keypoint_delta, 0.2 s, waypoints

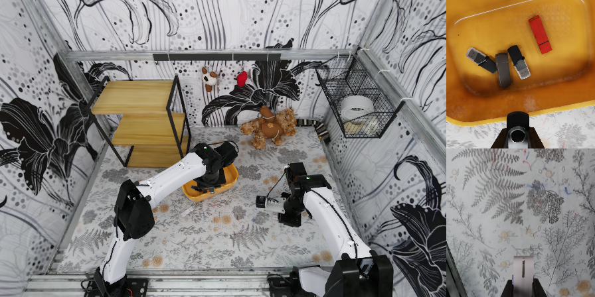R 182 768 309, -20 98 4, 21 1 98, 16. L -68 772 447, -7 98 21, 98 2 21, 18. Camera 883, -2 78 63, 100 3 0

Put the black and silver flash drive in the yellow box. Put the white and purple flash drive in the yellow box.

R500500500503500516496500485 L510497540495499496529501507
